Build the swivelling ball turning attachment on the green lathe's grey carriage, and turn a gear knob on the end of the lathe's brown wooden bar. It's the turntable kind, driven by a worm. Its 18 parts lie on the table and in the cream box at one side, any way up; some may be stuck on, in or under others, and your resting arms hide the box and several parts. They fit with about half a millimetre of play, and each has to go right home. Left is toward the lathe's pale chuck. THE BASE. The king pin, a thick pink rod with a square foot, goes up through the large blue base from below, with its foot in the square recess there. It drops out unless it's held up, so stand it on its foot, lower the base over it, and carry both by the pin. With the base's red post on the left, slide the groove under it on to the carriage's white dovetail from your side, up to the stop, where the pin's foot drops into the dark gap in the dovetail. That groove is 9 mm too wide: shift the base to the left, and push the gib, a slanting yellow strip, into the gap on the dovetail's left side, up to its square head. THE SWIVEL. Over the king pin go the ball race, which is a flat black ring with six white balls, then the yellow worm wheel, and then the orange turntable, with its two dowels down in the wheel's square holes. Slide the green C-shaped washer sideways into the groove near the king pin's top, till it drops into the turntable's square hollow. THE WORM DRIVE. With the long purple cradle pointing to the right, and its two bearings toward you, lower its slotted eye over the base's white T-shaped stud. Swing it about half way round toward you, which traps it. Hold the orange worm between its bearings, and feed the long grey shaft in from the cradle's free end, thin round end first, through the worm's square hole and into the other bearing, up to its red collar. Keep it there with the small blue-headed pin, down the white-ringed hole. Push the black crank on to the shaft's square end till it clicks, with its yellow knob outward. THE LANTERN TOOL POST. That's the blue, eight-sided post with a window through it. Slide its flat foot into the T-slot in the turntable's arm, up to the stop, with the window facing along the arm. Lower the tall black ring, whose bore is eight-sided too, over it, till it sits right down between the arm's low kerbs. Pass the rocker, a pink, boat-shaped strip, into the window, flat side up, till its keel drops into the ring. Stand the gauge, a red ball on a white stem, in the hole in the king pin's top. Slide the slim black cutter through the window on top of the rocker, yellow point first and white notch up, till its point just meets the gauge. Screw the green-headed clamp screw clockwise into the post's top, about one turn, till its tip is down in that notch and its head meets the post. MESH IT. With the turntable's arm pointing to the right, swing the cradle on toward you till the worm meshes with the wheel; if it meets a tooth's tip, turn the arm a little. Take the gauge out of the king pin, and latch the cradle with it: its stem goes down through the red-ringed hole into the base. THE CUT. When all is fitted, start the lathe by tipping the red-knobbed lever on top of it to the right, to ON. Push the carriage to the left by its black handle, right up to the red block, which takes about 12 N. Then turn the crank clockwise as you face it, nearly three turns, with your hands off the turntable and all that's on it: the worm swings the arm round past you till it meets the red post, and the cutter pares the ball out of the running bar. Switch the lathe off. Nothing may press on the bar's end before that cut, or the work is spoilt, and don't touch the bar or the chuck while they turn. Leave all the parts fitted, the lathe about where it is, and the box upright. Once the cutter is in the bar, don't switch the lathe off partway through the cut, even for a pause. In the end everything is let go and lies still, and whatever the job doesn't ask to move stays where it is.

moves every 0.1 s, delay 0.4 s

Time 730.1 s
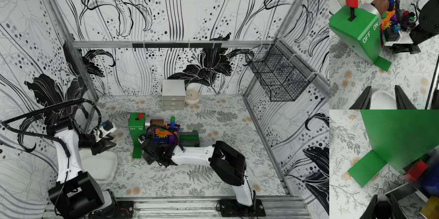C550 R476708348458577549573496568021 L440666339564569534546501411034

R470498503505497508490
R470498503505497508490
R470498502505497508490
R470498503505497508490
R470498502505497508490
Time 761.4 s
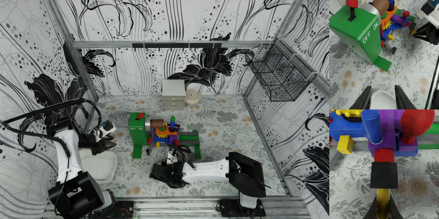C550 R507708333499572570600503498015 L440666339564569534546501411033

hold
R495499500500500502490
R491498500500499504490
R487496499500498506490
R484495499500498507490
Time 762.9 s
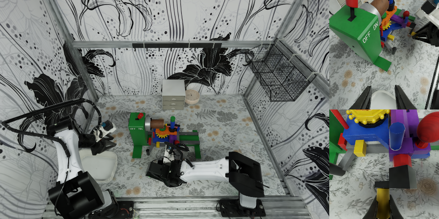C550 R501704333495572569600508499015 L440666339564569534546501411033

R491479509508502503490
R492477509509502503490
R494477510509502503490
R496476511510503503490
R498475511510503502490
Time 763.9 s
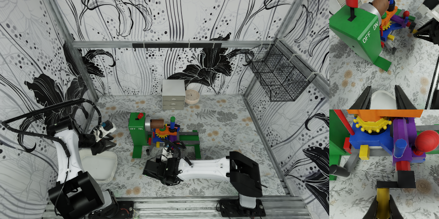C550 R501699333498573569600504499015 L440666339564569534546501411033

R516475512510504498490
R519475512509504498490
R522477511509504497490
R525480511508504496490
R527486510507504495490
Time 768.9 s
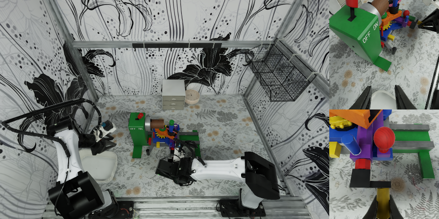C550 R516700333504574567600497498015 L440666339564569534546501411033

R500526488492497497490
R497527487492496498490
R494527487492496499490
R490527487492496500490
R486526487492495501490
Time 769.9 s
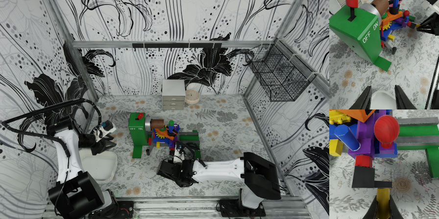C550 R514704332498574567600504498015 L440666339564569534546501411033

R462509491497495509490
R459505492499495510490
R457501494500495511490
R456496496501496512490
R454493497503496513490
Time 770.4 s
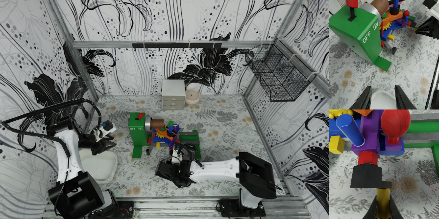C550 R512706333498575567600505499015 L440666339564569534546501411033

R453488499504496513490
R452483500506496514490
R452479502507497514490
R452475504509498515490
R454472505510498514490
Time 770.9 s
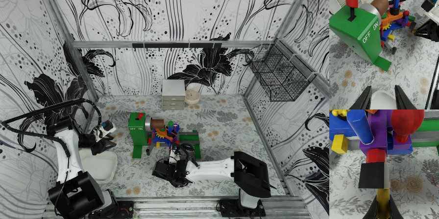C550 R509707333498575566600504498015 L440666339564569534546501411033

R457470506511499514490
R462469508512499512490
R465467509513500511490
R470467511514501510490
R474469510513501508490
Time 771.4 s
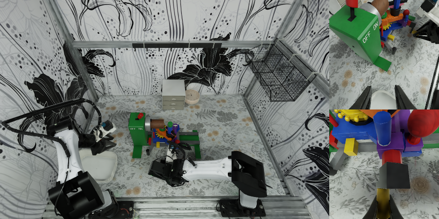C550 R505705333497574567600506498015 L440666339564569534546501411033

R479471511513502506490
R481471512513502506490
R480474512513502506490
R480477512512502507490
R479479512512502508490
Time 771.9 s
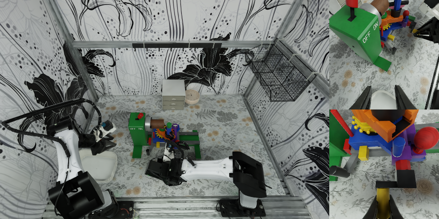C550 R501700333495572569600508498015 L440666339564569534546501411033

R478480512512501509490
R478481512512501509490
R478481512512501509490
R478481512511501509490
R479482512511501509490
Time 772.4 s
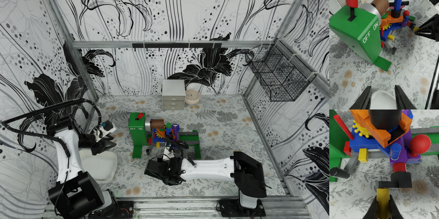C550 R502698333498572570600506498015 L440666339564569534546501411033

R479482512510501510490
R479482512510501510490
R479482512510501510490
R479482512510501510490
R479482512510501510490
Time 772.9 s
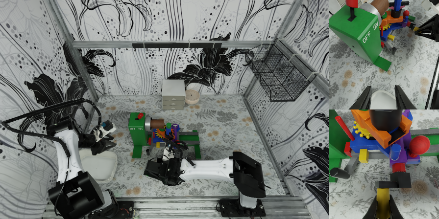C550 R502697333498571571600505498015 L440666339564569534546501411033

R492484510507501504490
R505485508504502497490
R507478512507503497490
R508473516511504499490
R510478516510504499490
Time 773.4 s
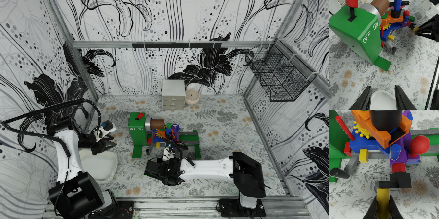C550 R502697333498571571600505498015 L440666339564569534546501411033

R513480515509503499490
R517483514508503498490
R520486513507503497490
R521491512506503497490
R521495511504503497490
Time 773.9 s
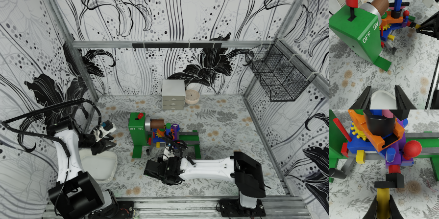C550 R504695333502571571600500497015 L440666339564569534546501411033

R520500510503503497490
R520504508502503497490
R518507507500502498490
R515508505499502499490
R512508503499501501490
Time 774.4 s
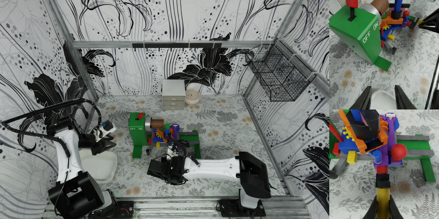C550 R509694333505570571600495497015 L440666339564569534546501411033

R510508502498501503490
R511510500497501504490
R511512498495501503490
R512515496494501502490
R512517494493501501490
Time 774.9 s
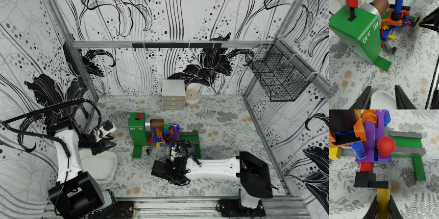C550 R515698333511571569599487497015 L440666339564569534546501411033

R512520492492500500490
R512521490491499500490
R511523489490499500490
R510525487489499500490
R508526486489498500490
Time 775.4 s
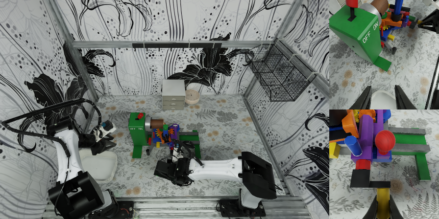C550 R516700333508572569600492498015 L440666339564569534546501411033

R506527485489498500490
R503526485489497500490
R500526484489497501490
R497527484489496502490
R493527484489496503490
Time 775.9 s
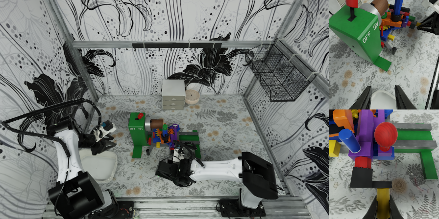C550 R515703333503573568600497498015 L440666339564569534546501411033

R488526484489495504490
R484525484490495504490
R479523485491495506490
R475520486492495507490
R472516487493495508490
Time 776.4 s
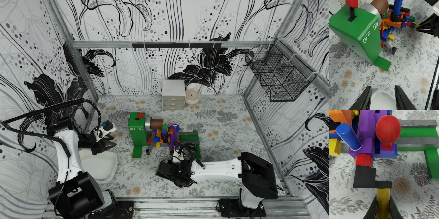C550 R514704333501573568600501498015 L440666339564569534546501411033

R469513488494495509490
R467509490495495510490
R464505491496495511490
R461501492498495512490
R459497494499496513490
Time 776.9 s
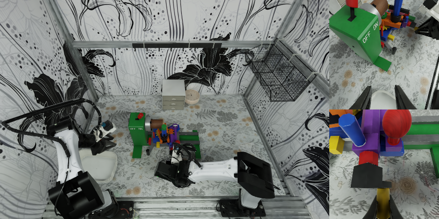C550 R512706333499574568600502499015 L440666339564569534546501411033

R459492495500496514490
R458488497502496514490
R460484498503497514490
R460481500504498514490
R464479501506499513490
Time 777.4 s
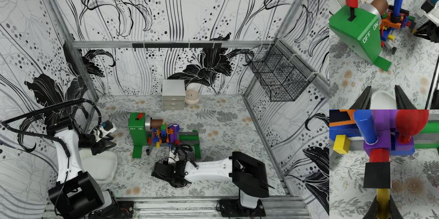C550 R508707333498573568600504499015 L440666339564569534546501411033

R469478503506499511490
R474478504507500509490
R475479505507500509490
R476478506508500508490
R477477508508501508490
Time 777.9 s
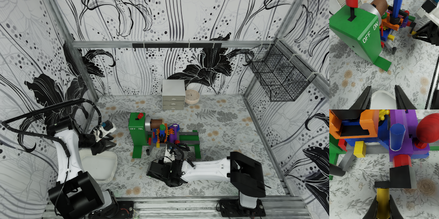C550 R502703333494572569600509499015 L440666339564569534546501411033

R479474509509501508490
R480472511510502508490
R483472512511502508490
R485471513512502507490
R488472514512502507490
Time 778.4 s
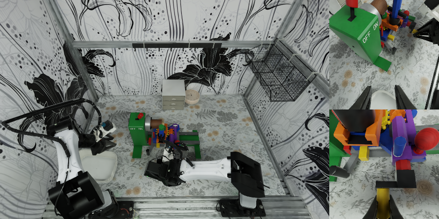C550 R501700333497571570600506498015 L440666339564569534546501411033

R490470515512503506490
R493470515512503505490
R497470516512504504490
R500472516512504504490
R503473516512504503490
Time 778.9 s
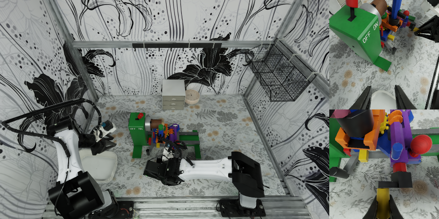C550 R502698333499571570600503498015 L440666339564569534546501411033

R507475516511504502490
R510475516511504501490
R513477515510504500490
R515480515509504499490
R514483515508504499490
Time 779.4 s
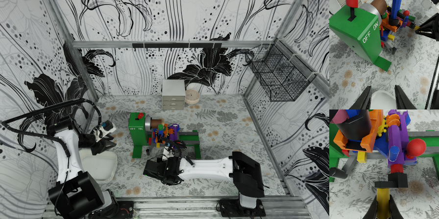C550 R503696333501571570600500498015 L440666339564569534546501411033

R514486514508503500490
R514489514507503500490
R515491513507503499490
R512492513506503499490
R510493513506503500490
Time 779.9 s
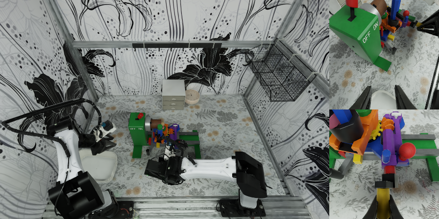C550 R506694333504571571600497497015 L440666339564569534546501411033

R508493513506503500490
R507493513506503501490
R506493514506503501490
R506493514506503502490
R505493513506503502490
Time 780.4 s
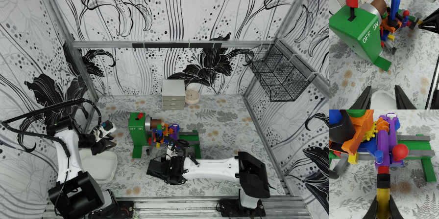C550 R508694333505570571600495497015 L440666339564569534546501411033

R505493513506503502490
R505493514506503502490
R504493513506503502490
R504493513506503502490
R504493513506503502490
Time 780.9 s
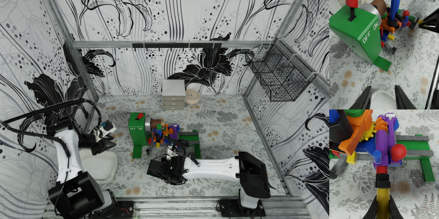C550 R509694333506570571600494497015 L440666339564569534546501411033

R504493514506503502490
R504493514506503502490
R504493513506503502490
R504493513506503502490
R503493514506503502490
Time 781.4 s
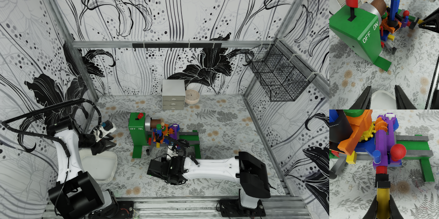C550 R509694333506570571600494497015 L440666339564569534546501411033

R503493514506503503490
R503493514506503503490
R503493513506503503490
R503493513506503503490
R503493514506503503490
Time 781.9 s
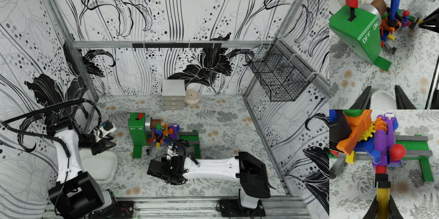C550 R509694333507570571600493497015 L440666339564569534546501411033

R503493514506503503490
R503493514506503503490
R503493514506503503490
R503493513506503503490
R503493513506503503490
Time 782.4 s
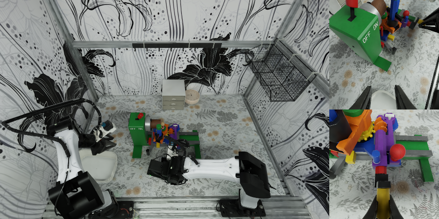C550 R509694333507570571600493497015 L440666339564569534546501411033

R503493514506503503490
R503493514506503503490
R503493513506503503490
R503493513506503503490
R503493513506503503490
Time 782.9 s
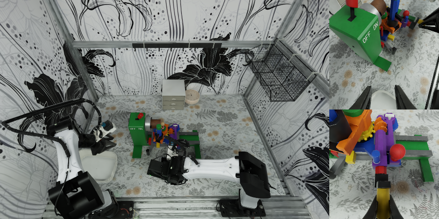C550 R509694333507570571600493497015 L440666339564569534546501411033

R503493513506503503490
R503493513506503503490
R503493513506503503490
R503493513506503503490
R503493513506503503490
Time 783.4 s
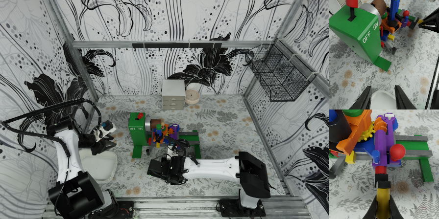C550 R509694333507570571600493497015 L440666339564569534546501411033

R503493513506503503490
R503493513506503503490
R503493513506503503490
R503493514506503503490
R503493513506503503490
R503493513506503503490
R503493513506503503490
R503493513506503503490
R503493513506503503490
R503493513506503503490
R503493513506503503490
R503493513506503503490
R503493513506503503490
R503493513506503503490
R502493513506503503490
R502493513506503503490
R502493513506503503490
R503493513506503503490
R502493513506503503490
R505499508502501505490
R508505503498500506490
R512506504498501504490
R510506505499501502490
R506505504499501502490
R506506502499501503490
R506507501498501504490
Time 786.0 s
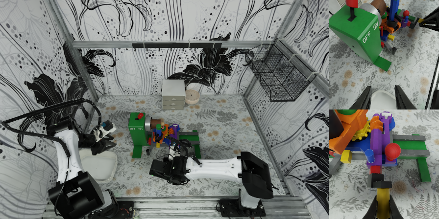C550 R512694333507570571600493497015 L440666339564569534546501411033

R506509500497500505490
R506510499496500505490
R507512497496500504490
R507514496495500503490
R506515495495500503490
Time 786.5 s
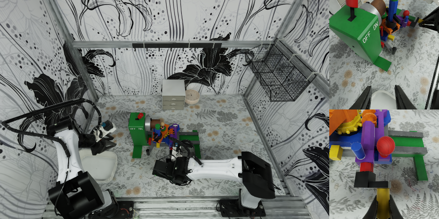C550 R515698333509572569600490497015 L440666339564569534546501411033

R505516494494499503490
R505517493493499502490
R503518493493498502490
R502520492493498502490
R499520492493498503490
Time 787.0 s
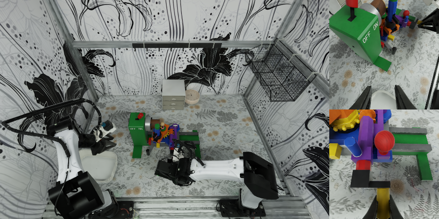C550 R516700333505572569600495498015 L440666339564569534546501411033

R497520491492498503490
R495520491492498504490
R492521491493497504490
R489521491493497505490
R487520491493497505490
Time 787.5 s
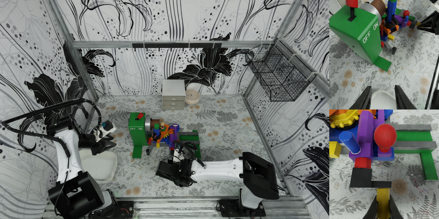C550 R516702333503572569600498498015 L440666339564569534546501411033

R486519491493497505490
R484519492494497505490
R482518492494497506490
R480517492494497506490
R481516492494497506490
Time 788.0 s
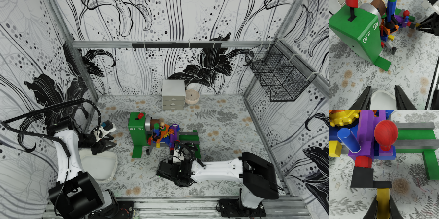C550 R515703333501572569600500498015 L440666339564569534546501411033

R482515492494497506490
R483515492494497506490
R483514492494497506490
R483514492494497506490
R483514492494497506490
